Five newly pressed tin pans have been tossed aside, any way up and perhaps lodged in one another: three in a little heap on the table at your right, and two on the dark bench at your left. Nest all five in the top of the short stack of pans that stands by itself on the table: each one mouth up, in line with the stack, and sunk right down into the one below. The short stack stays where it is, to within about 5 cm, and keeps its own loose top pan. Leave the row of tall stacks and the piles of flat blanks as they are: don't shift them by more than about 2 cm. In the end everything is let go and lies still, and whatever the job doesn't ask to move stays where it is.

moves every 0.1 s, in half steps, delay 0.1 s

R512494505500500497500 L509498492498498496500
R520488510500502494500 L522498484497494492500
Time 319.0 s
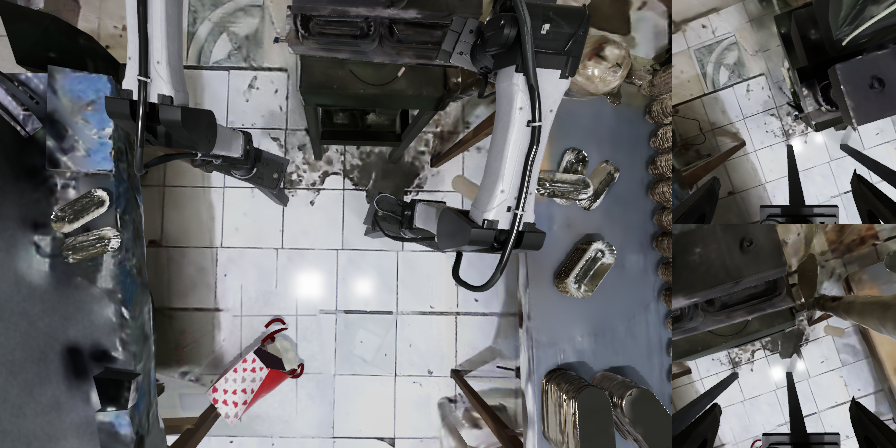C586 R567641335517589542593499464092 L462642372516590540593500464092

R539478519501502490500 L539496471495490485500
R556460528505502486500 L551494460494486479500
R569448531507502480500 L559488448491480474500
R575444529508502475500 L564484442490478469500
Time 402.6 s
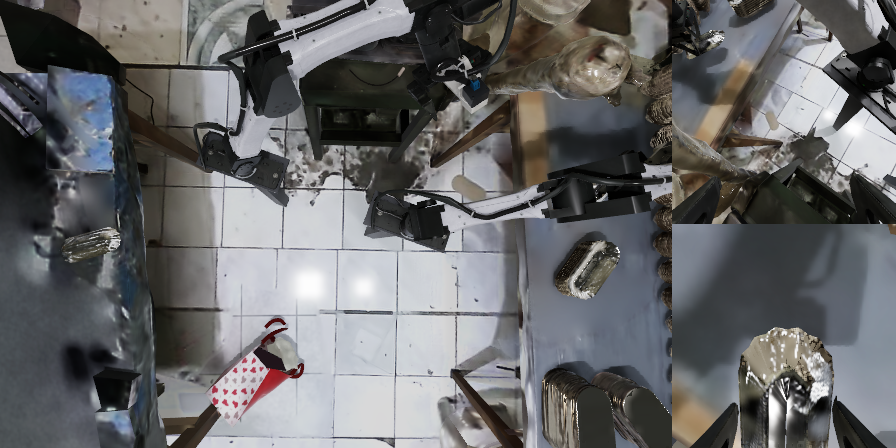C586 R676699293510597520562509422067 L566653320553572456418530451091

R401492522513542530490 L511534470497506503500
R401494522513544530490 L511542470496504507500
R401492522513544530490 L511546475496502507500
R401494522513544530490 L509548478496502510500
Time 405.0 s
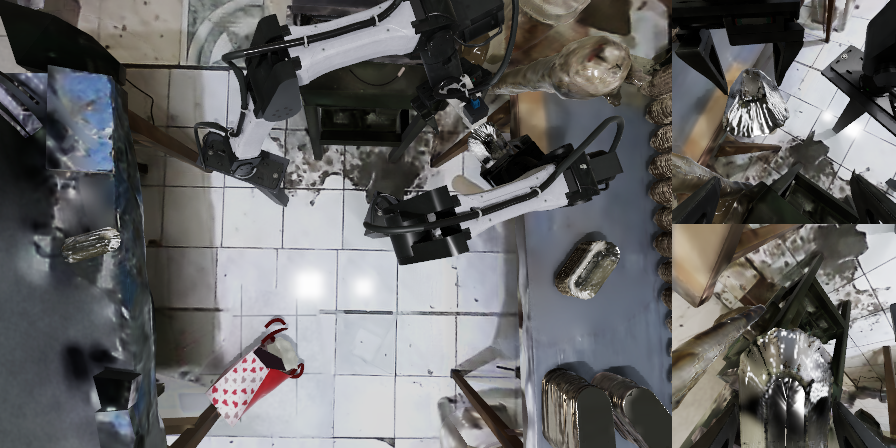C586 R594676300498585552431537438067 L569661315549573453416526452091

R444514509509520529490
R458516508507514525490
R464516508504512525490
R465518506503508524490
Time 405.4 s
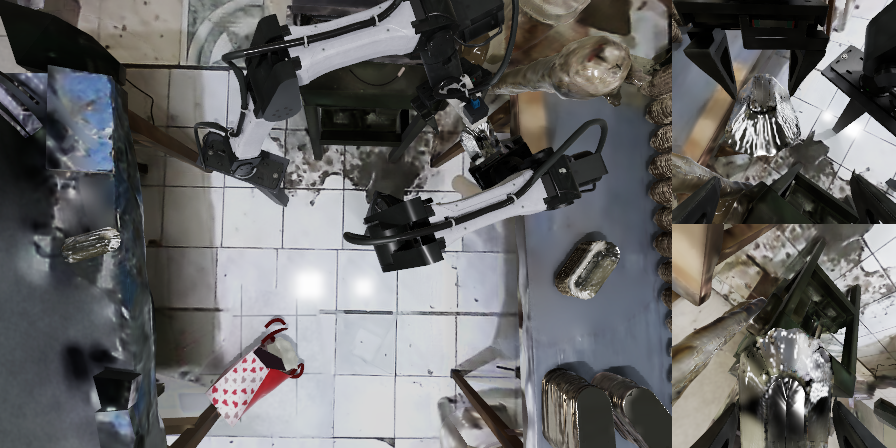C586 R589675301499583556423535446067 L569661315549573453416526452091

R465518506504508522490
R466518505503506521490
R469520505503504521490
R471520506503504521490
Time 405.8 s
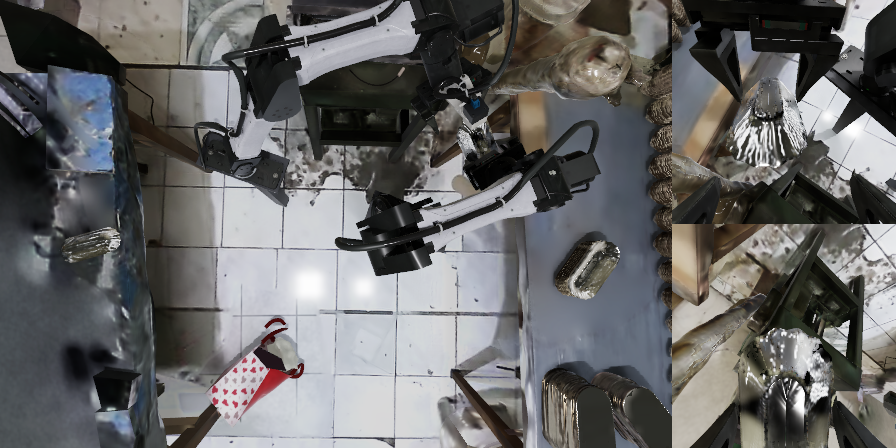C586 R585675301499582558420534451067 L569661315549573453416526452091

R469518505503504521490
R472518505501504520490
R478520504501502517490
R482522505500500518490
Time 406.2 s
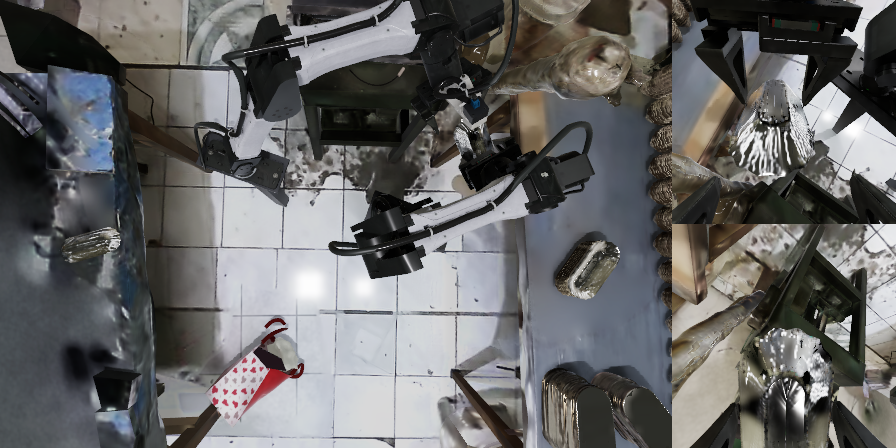C586 R583674301499581559418533454067 L569661315549573453416526452091

R485522505500498516490
R486522504500496516490
R486522504500496516490
R489516504501496511490
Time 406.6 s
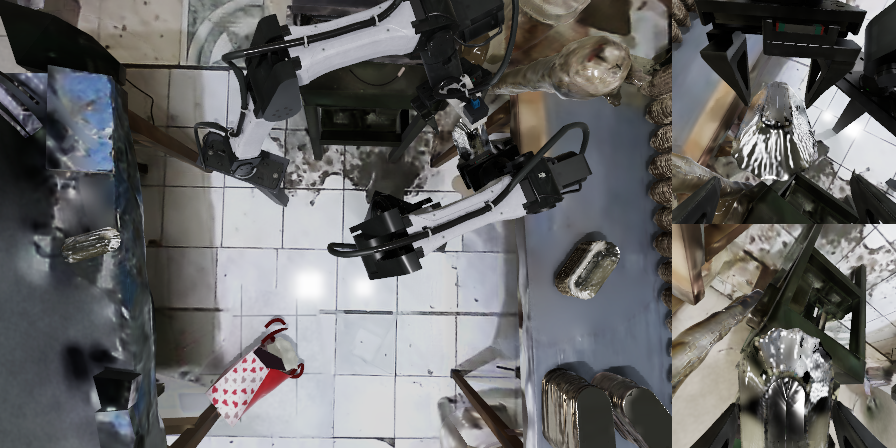C586 R582675301497580559417531454067 L569661315549573453416526452091

R493510502499498507490
R496506502
hold
hold
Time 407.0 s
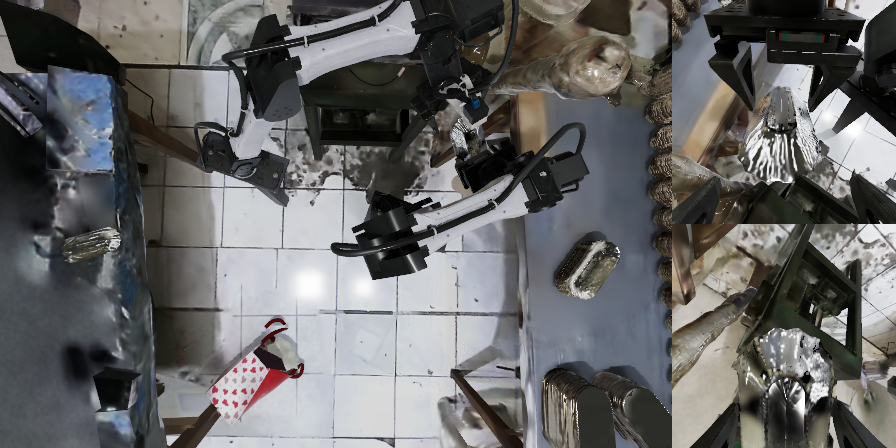C586 R582676302494580559416528453067 L569661315549573453416526452091

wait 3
L508502494503502497500
L516506485502502494500
L523516477504504496500
L521524473
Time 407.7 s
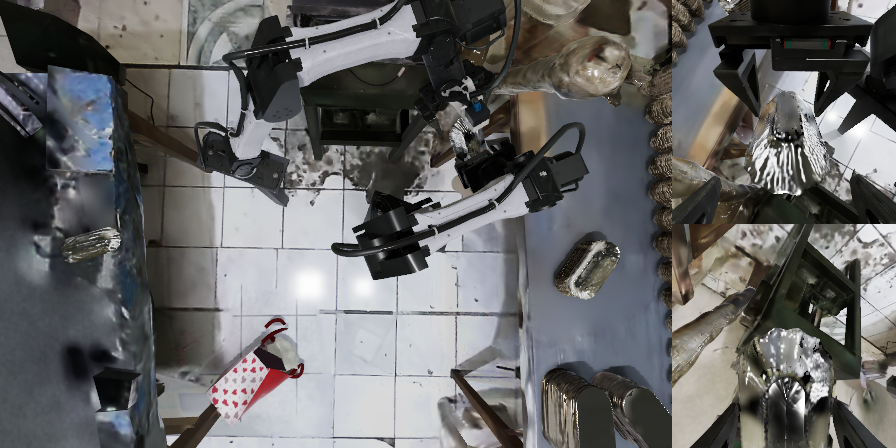C586 R581676302494580559416528453067 L571662313551572454416530455091

L516520482
L513522488
L512520492
L509518492
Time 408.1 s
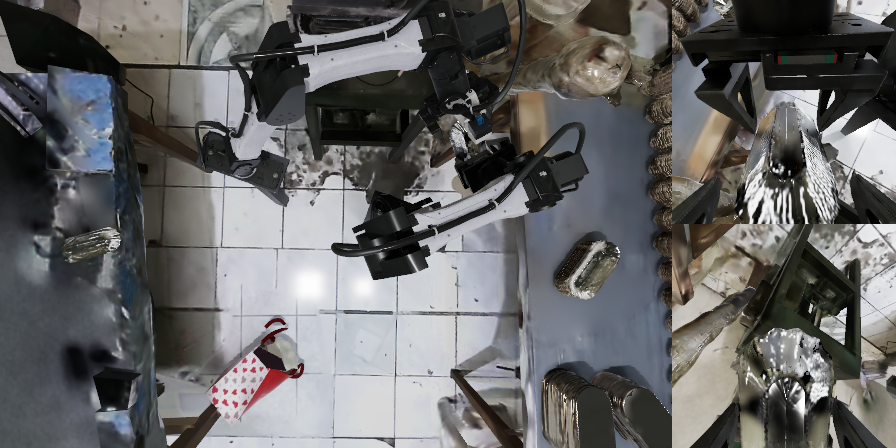C586 R581676302494580559416528453067 L575665310551572454416531456091

L508518491
L507516493
L508514494
L507514495
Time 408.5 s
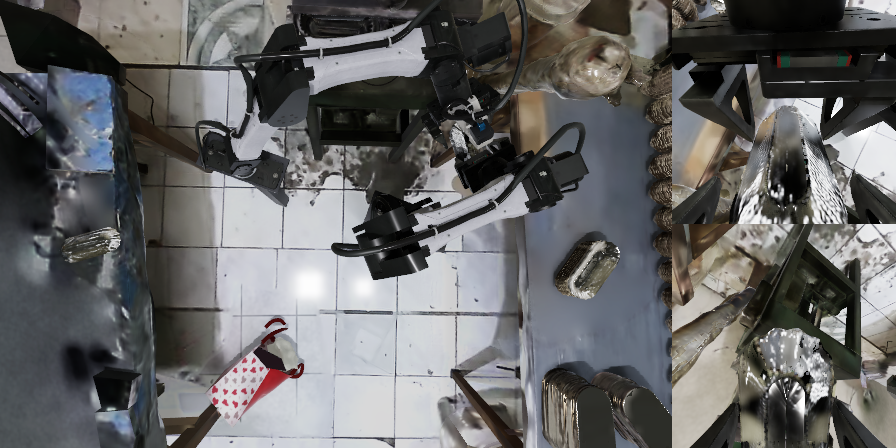C586 R581676302494580559416528453067 L576668308551573454416531456091

L507514495
L504510496
L503508497
L501506499
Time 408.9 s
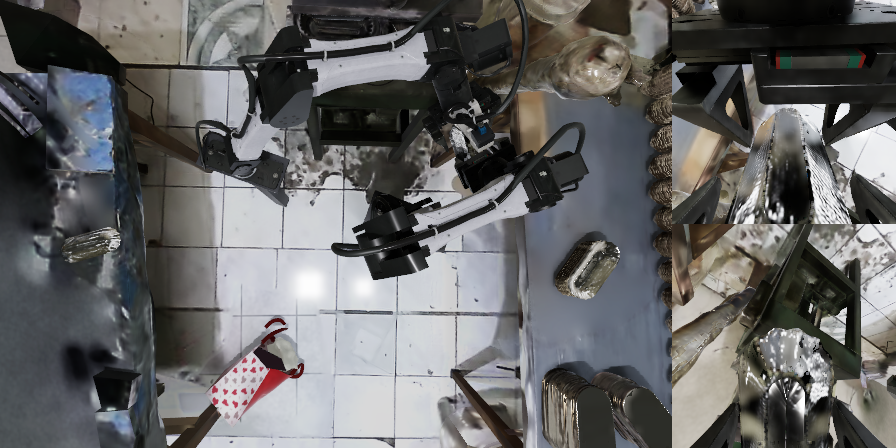C586 R581676302494580559416528453067 L577669308551573454416531456091

L501504499
hold
hold
hold
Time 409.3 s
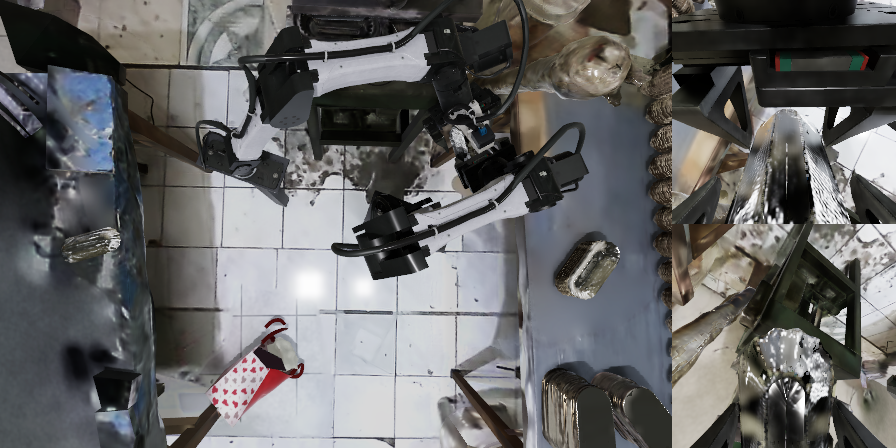C586 R581676302494580559416528453067 L577669307551573454416530455091

hold
L500502500499498499460
L500502500499498499460
L497500500500498500460
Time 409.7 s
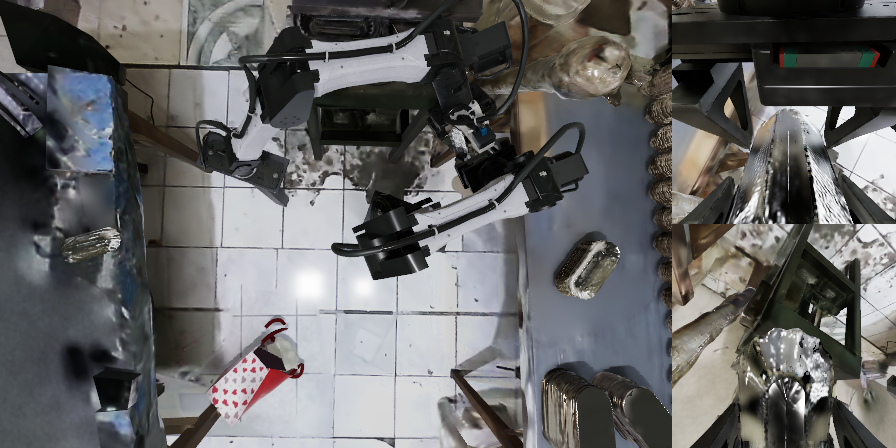C586 R582677302494581559416528453067 L577671307551573453416529454067

L497494503501498499460
L497494503501498499460
L497494503501498499460
R499496501 L497494503
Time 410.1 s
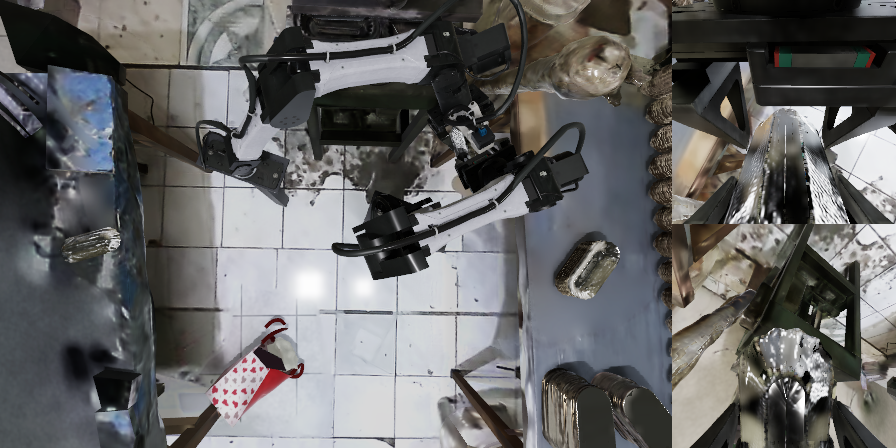C586 R582677301494581558416528453067 L577671307551572453416529454067

R499496501 L497494503
R499496501 L497494503
R500496503 L499494504
R500496503 L499494504
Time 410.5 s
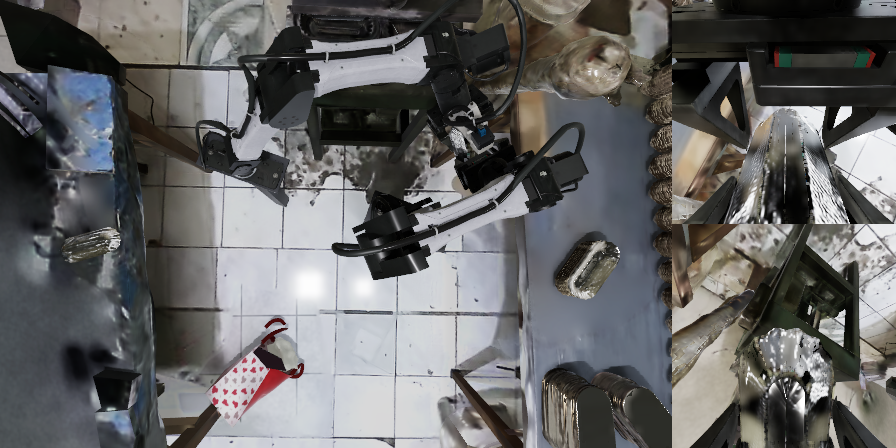C586 R581677301494581558416527453067 L577671307551572453416529454067

R500496503 L500494503
L500494503
L500496503
L500496503
L501496501
L501496501
L501496501
L501496501
L501496501
L501496501
L501496501
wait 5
R501498499500500500526
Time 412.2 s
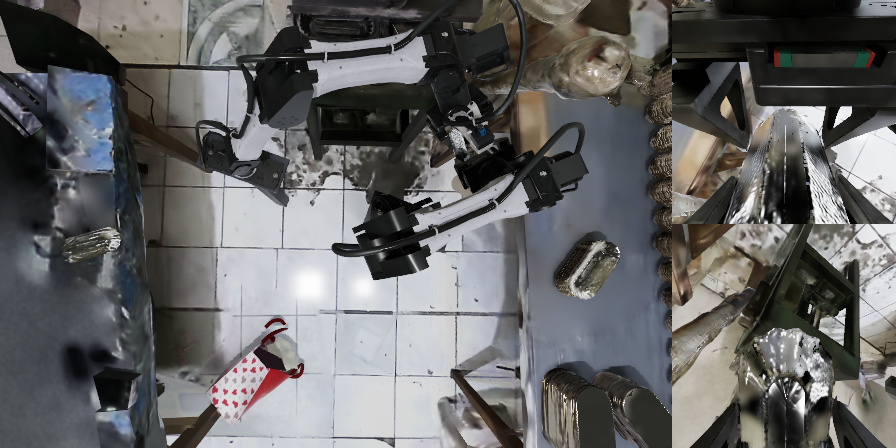C586 R581677302493581559416528453069 L577671307551573454416530454067

R501498499500500500526
R501498499501500499521 L501496499
L500494494
R503502497 L501494493
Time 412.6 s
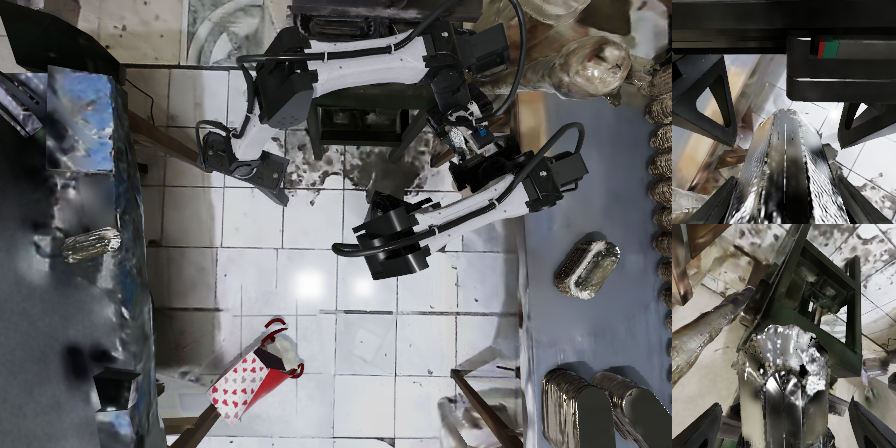C586 R581676302493580560415527454091 L577671308551574456417530453067

L501494493
L501494496484486510490
L501494496471468520490
R500504500 L500496494450440539490
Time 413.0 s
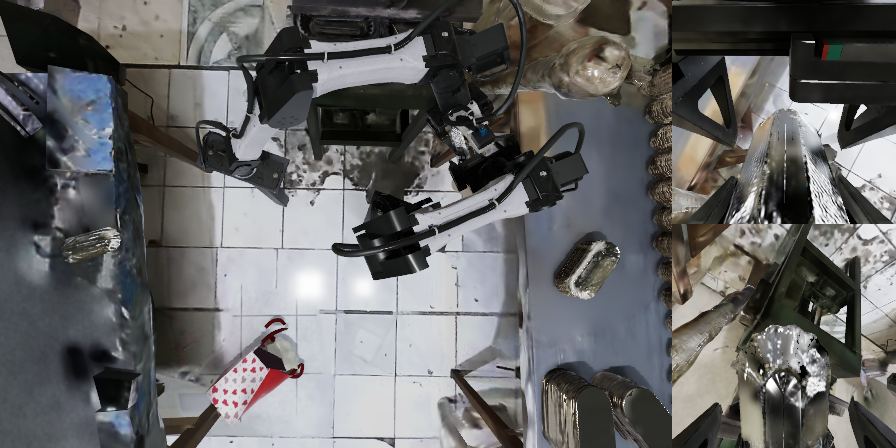C586 R581676302493580560416528453091 L577670308552573455418526449067

R501504501 L500500494434416554490
R499508504500500500500 L500500494420398566490
R500510506501502499500 L501500496412388572490
R498514509 L501500496410382575490
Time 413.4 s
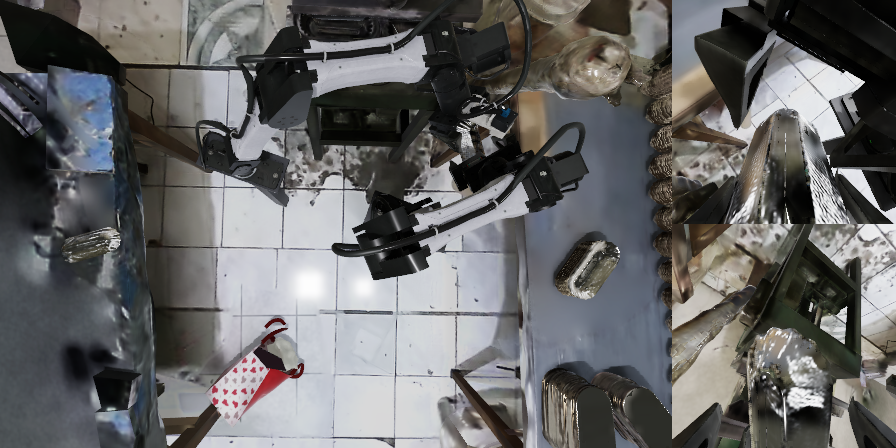C586 R582676303494580560417530453091 L577670308552573455447486416067

R492518509502502504500 L501502496407380578490
R489524506502502507500 L500504497406380579490
R486526507502502507500 L501506499406378579490
R486524507502502507500 L501510496406378579490
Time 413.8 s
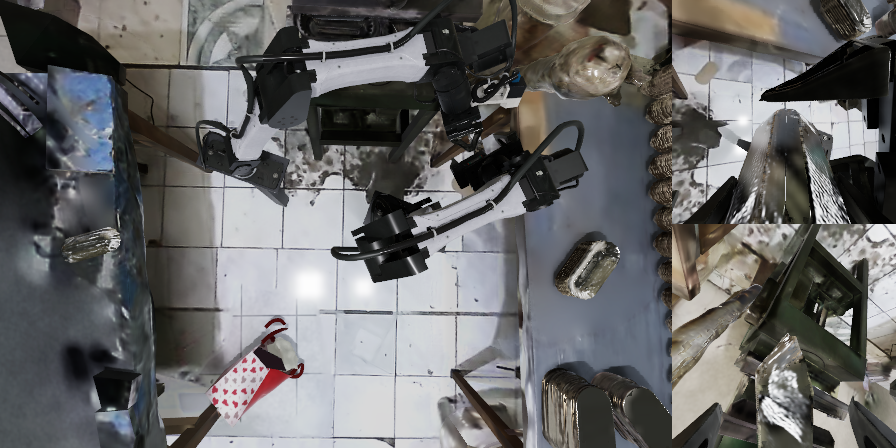C586 R583677304496579562418532453091 L577669307552572455512441420067

R486522507502502507500 L501512496406378579490
R488520505501502508500 L501512499406378579490
R488520505501502508500 L501512499406378579490
R488518505501500508500 L501514499411386576490
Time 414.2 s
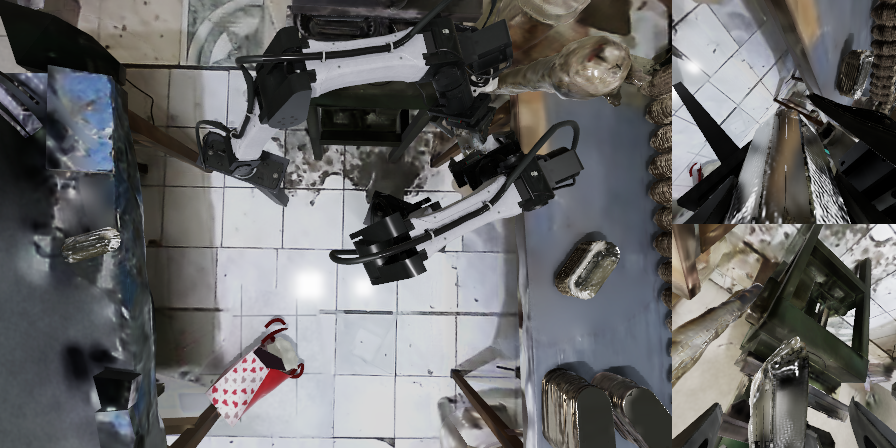C586 R582677305497578562418533454091 L577668307553572455569433474067

R487518502501500508500 L501514499418394572490
R487518502501500508500 L501514499433414558490
R487518502499500507500 L501514501448432547490
R489518501499500507500 L501516501462452533490
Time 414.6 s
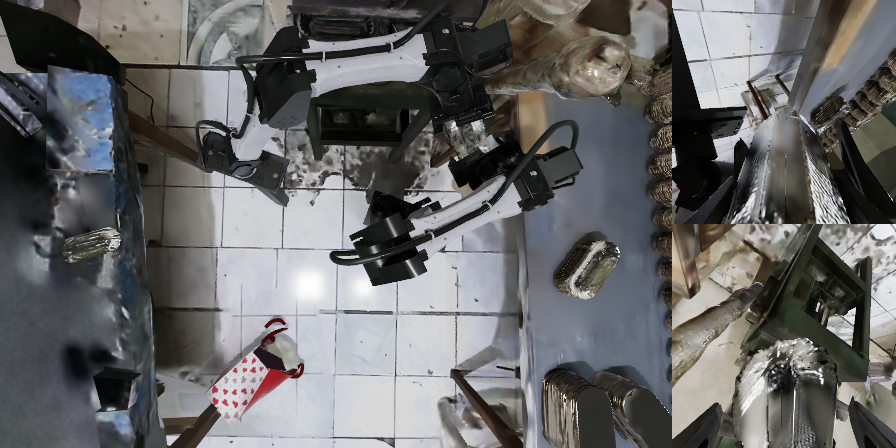C586 R582678305495578562417532454091 L577668306553572454585458532067

R492512501 L501516501473466524490
R494506500 L501516501483478517490
R497504500 L500516500488486513490
L500516500492492509490
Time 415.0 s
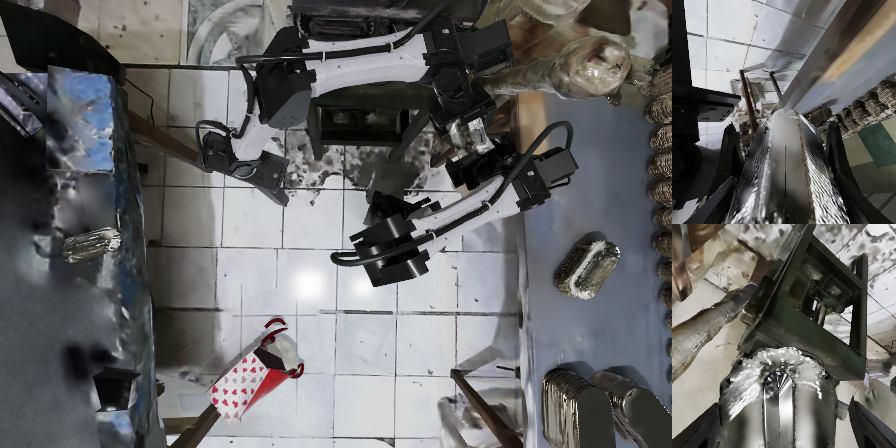C586 R581680305494578562416530454091 L577668306553572455584466543067

L500516500493494507490
L499516501496496507490
L499516501496496507490
L499516501498498506490
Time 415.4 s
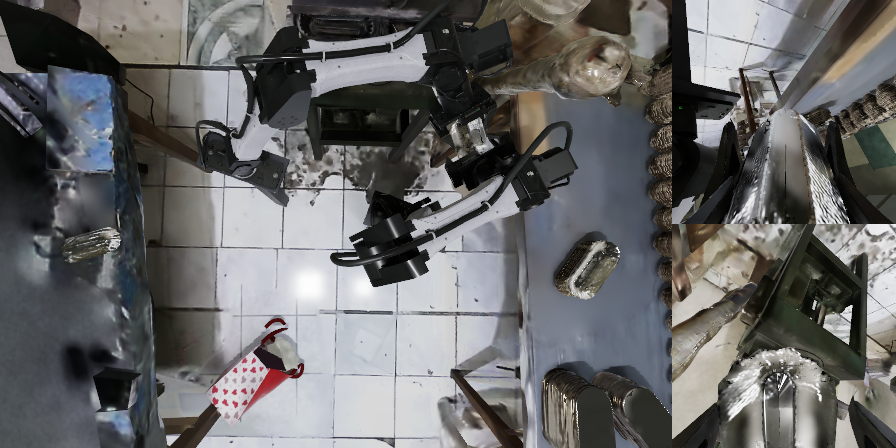C586 R581680305494578562416530454091 L577668306553572454583467545067

L499516501
L499516501
L500516500
L500516500
L500514500
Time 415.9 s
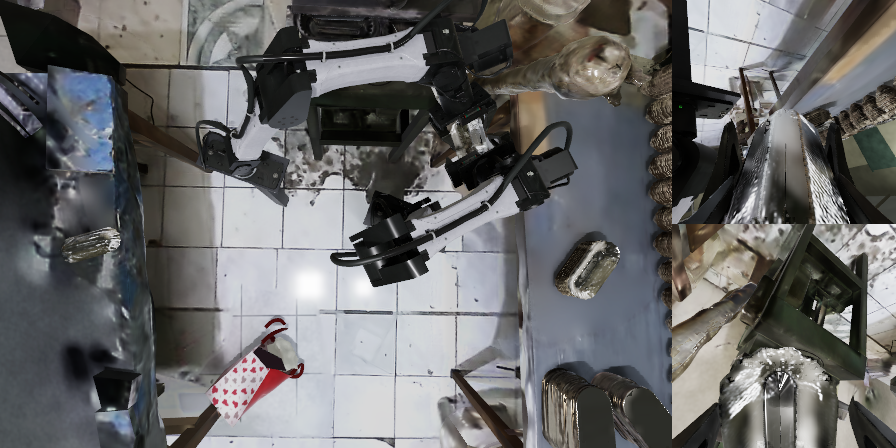C586 R581680305494578562416530454091 L577669306552572454583469546067

L499508501
L499504501
hold
R501500501500500500460
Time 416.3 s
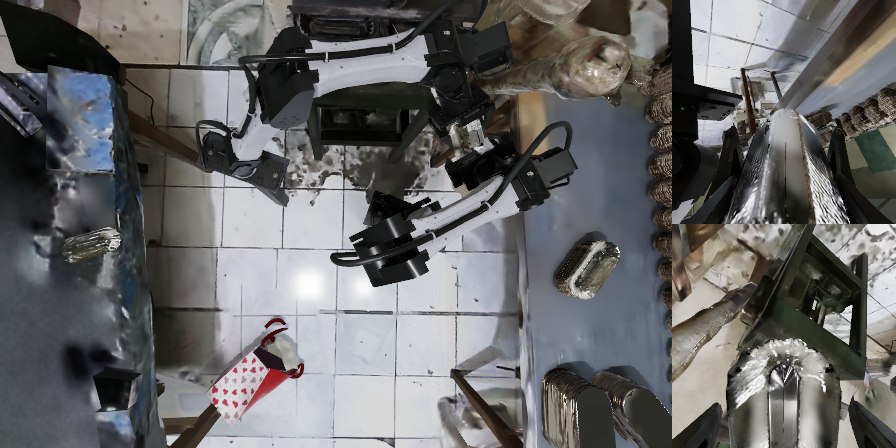C586 R581680305494578562416530454081 L577669306551573454584470546067

R500500503500500500460
R499500501500500500460
R499500501500502500460
R500500500500502500460
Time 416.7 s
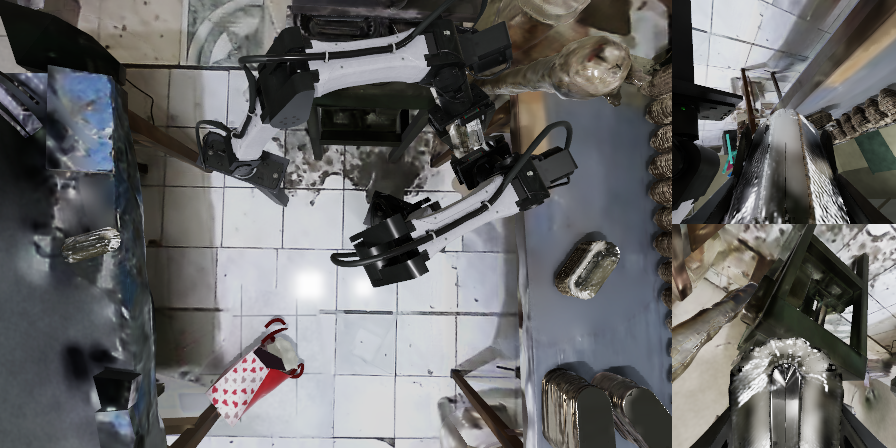C586 R581680305494578562417531454067 L577670306551573454584470546067

R499500499500500500460
hold
hold
L501500499500500500526
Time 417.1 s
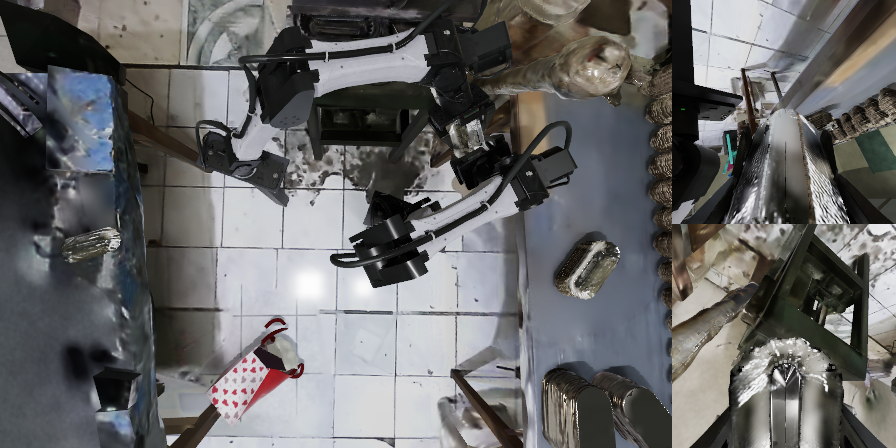C586 R581680305494578563416531454067 L577670306551573454584469545067

L500500500500500500526
L500500500500500500522
hold
hold
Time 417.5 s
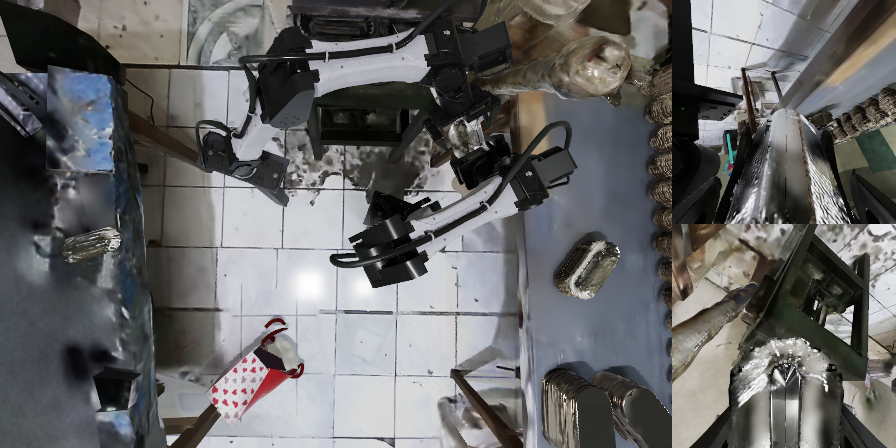C586 R580680305494578562416530454067 L577670306551572454584470545091

hold
R506498490 L493492507
R511496478 L488482513
R529490464500494494490 L473466524500498500500
R543484458500484484490 L464448532
R561480455503468473490 L450436536504498496500
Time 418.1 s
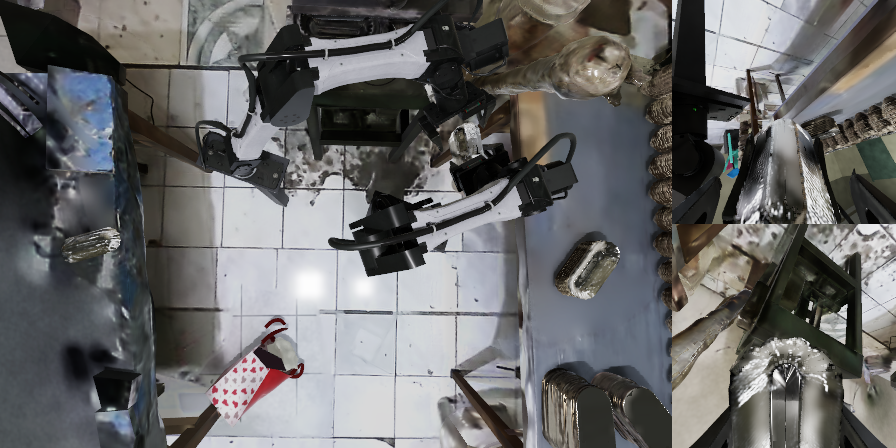C586 R582681299491579560414524455067 L573671309547575453585477548091

R569478455505456461490 L437422532505498494500
R571482453506446457490 L426420526505496494500
R568484450506442454490 L419434522505496497500
R568486448507442453490 L410460517504494504500
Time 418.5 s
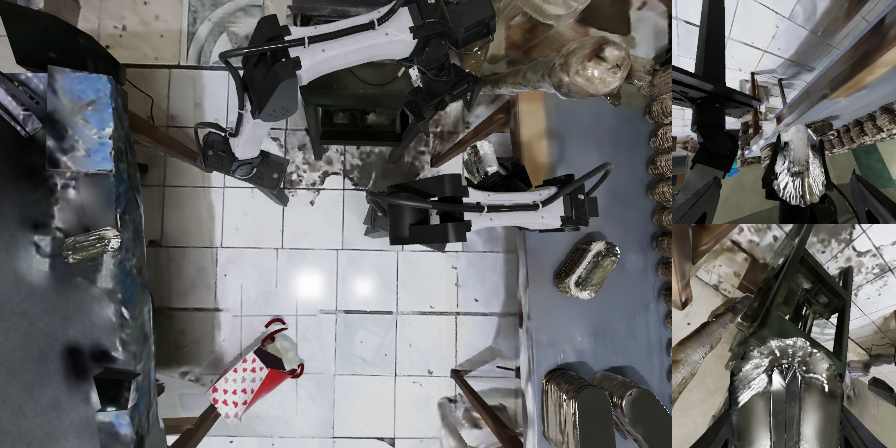C586 R591680291487578561426533442067 L562664315546577455583480552091

R567490442507442453490 L409478516503494508500
R566494438506444454490 L407486514505494510500
R564496437504444453490 L407486514506492511500
R565496435503446454490 L407488514508492509500
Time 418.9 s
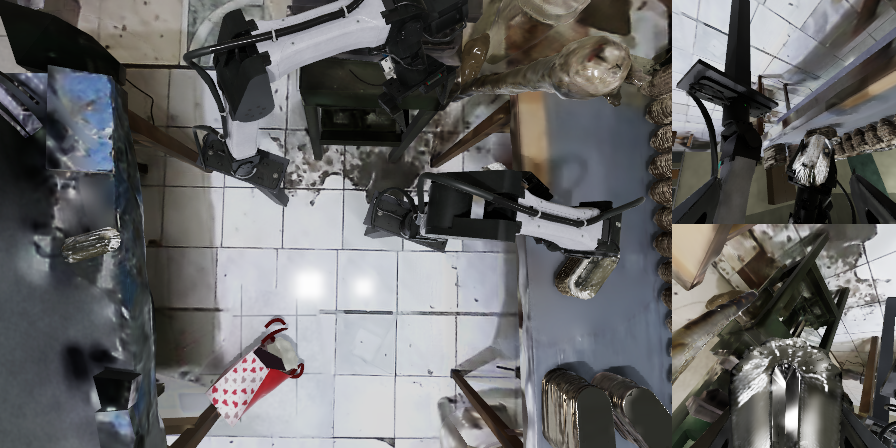C586 R600680283486577562448548429067 L548663317541580456582488556091

R565498432503446454490 L406490516510492509500
R567500431499448456490 L405496514510492509500
R567500431497448458490 L405498514510494509500
R570498433495450458490 L405502514510494509500
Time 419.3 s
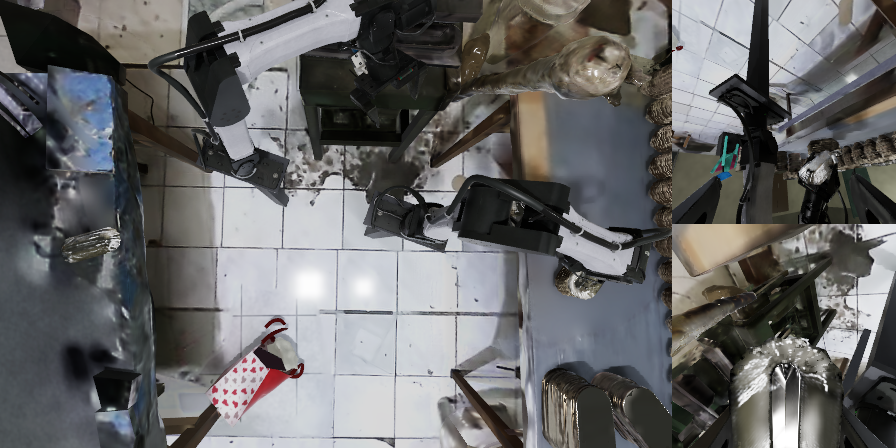C586 R609680273486578561475557422067 L533663319537583459579494561091

R572498433493454459490 L406504516512494511500
R573498436491456462490 L406506516512494511500
R573498436486458464490 L406508516513496509500
R574496440485460465490 L406510516513496509500
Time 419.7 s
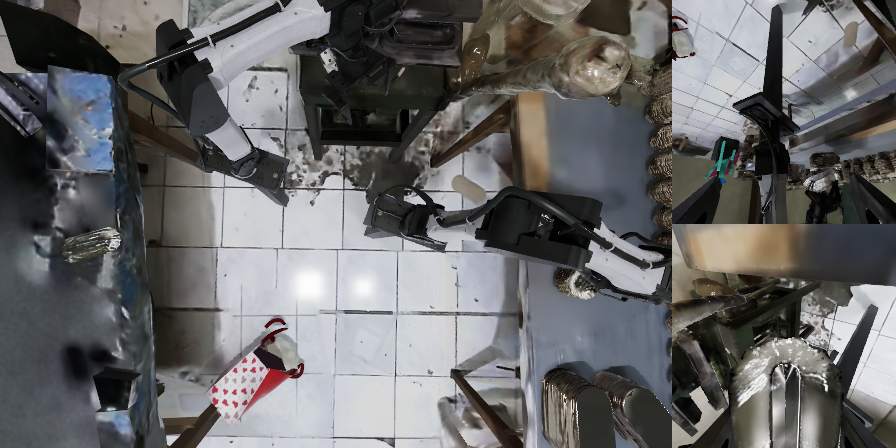C586 R622680264488582556506556418067 L517665322533587463575500566091

R576496441484462467490 L406512516516496509500
R579494444482464468490 L406514516517498507500
R580494445480466469490 L405514517519498509500
R579492450478466470490 L406516519519500509500
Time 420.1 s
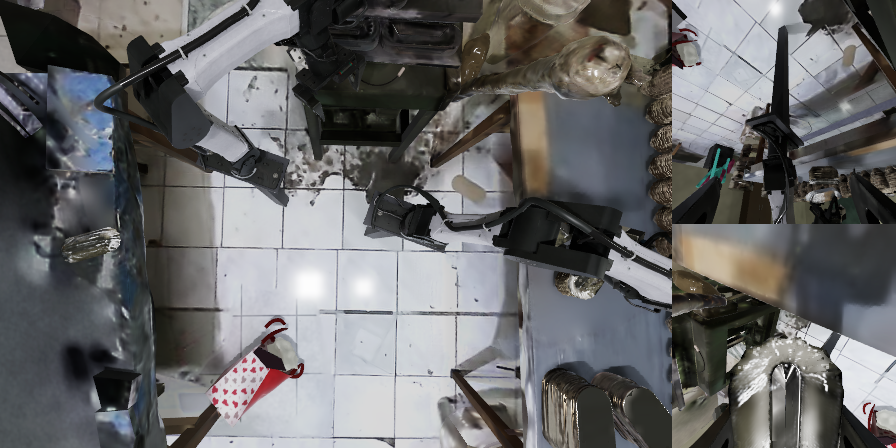C586 R633680257492587549527549417067 L505666325530590468572500569091

R581492454477468472490 L405518520520500510500
R584492457477468472490 L405518520522502511500
R585492461474466472490 L405518520523504510500
R584492462474462472490 L405520520525506511500
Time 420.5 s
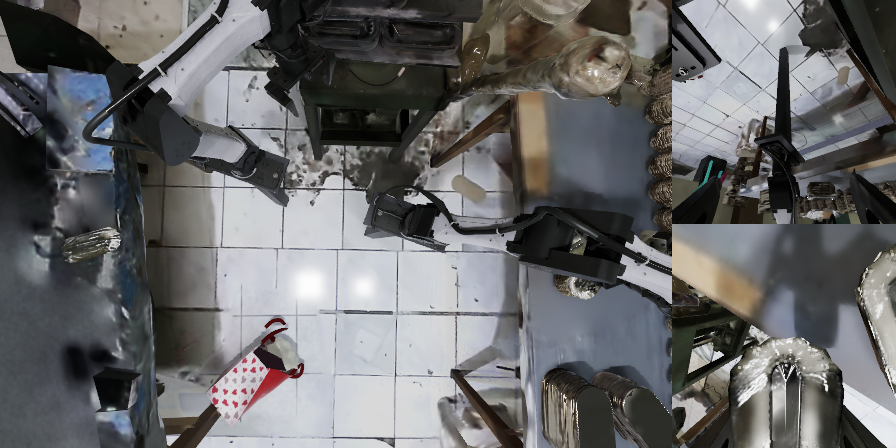C586 R645678251499592539545535418067 L491669328528593476568498573091

R583494461474460472490 L403520519525506514500
R581500457476460470490 L402520517524508516500
R577506456476458473490 L400520516525508517500
R571522459476458473490 L402520512524510518500
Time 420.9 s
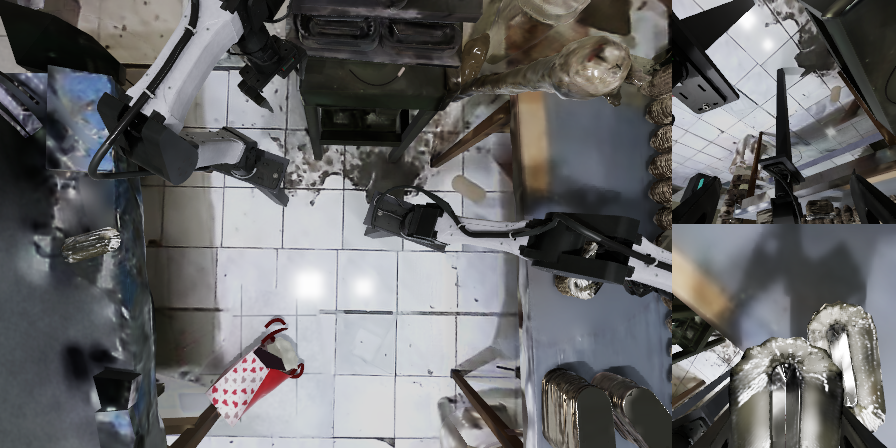C586 R657678245506595529564519426067 L477671332524596486566494575091

R567532463476462476490 L407518509522510520500
R547528474481470483490 L429516504517512517500
R530532484487480491490 L439514499514512518500
R521534492490488494490 L445514496511510515500
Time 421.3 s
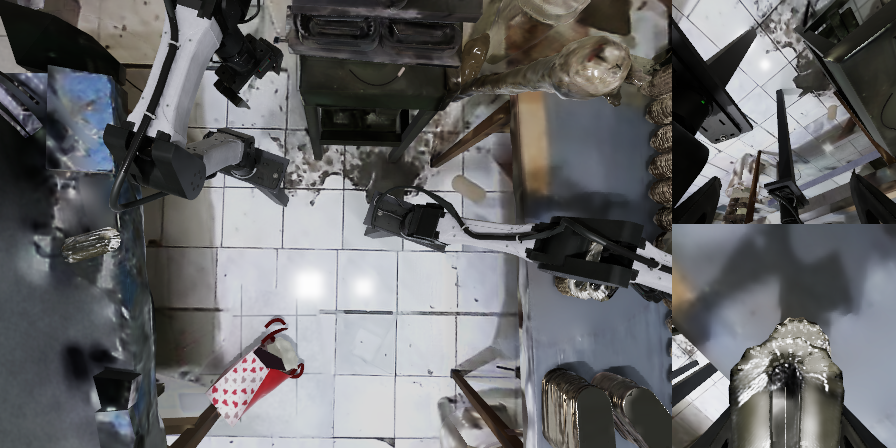C586 R665682240513597522576504435067 L466673334518598494566492574091

R511542496494492498490 L446512495511508515500
R501534501496496502490 L460508494508508512500
R503524500 L466508494508508512500
R504518498 L468508493506506511500
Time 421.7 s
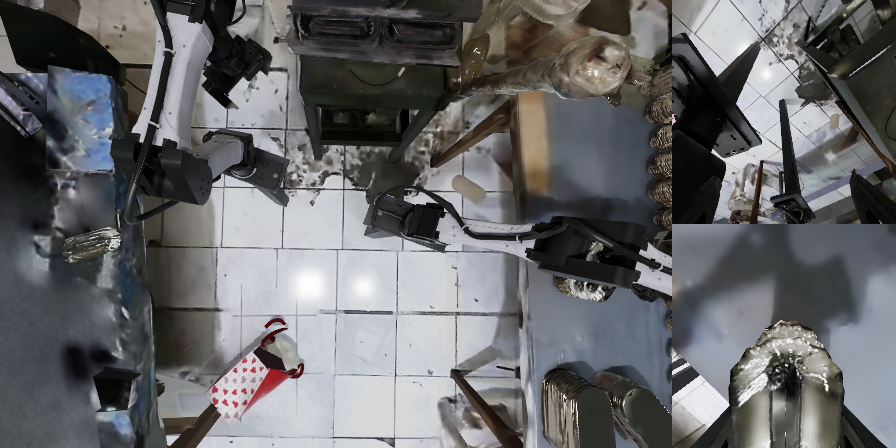C586 R665688240513597522578504437067 L460674335514599498567492574091

R503518500 L467508492506506511500
R503514500 L470508492506506511500
R503508500 L474508493505506510500
R506504500 L474506493504504511500
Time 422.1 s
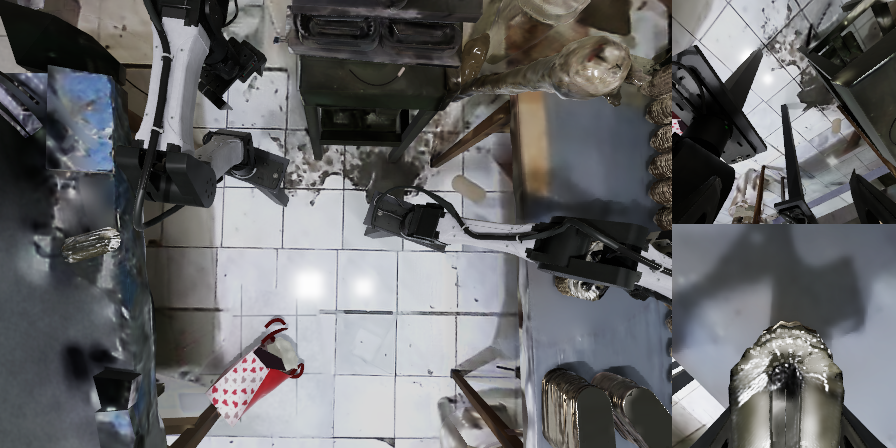C586 R665692240512597522578505437067 L457675334511599500567493574091

R506506500 L473506492504504511500
R506502500 L475506492504504511500
R504498501 L481506491503504508500
R503498500 L487506491502504507500
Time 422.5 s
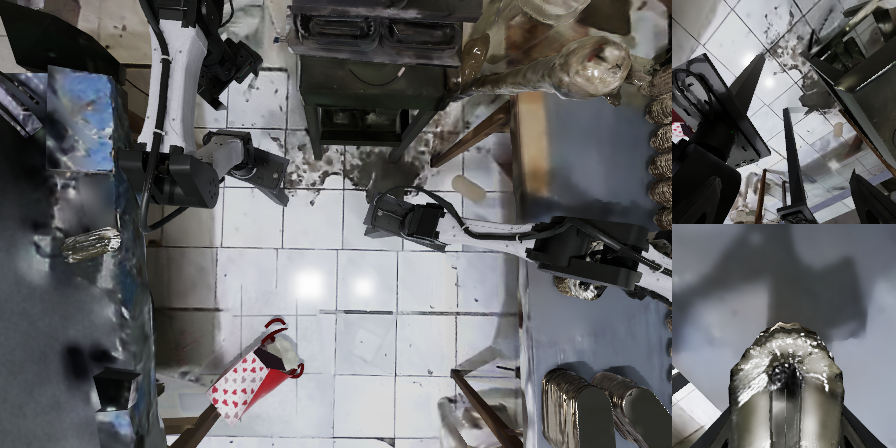C586 R665693240513597522578504437067 L455675334509600500567494574091

R503498500 L488506492502504507500
R503496500 L488504492502504507500
R503496500 L488504492503504505500
R503496500 L491502495
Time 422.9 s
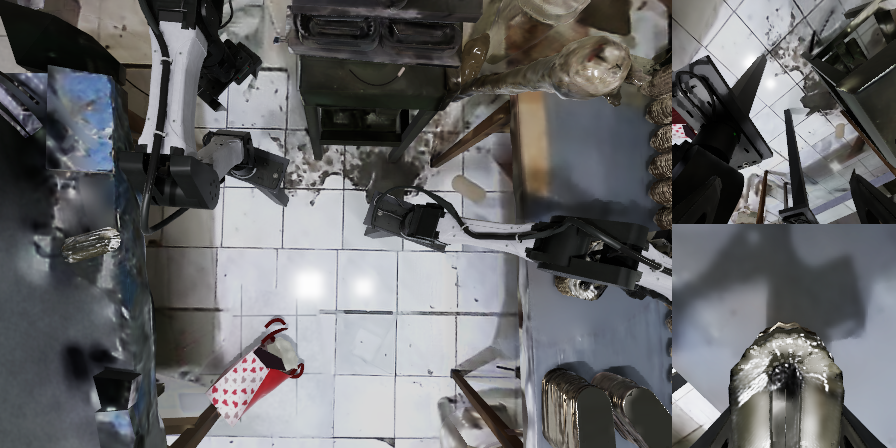C586 R665693240513597521578503437067 L454675334508600501568494573091

R503496500 L496502496
R503496500
R503496500
hold
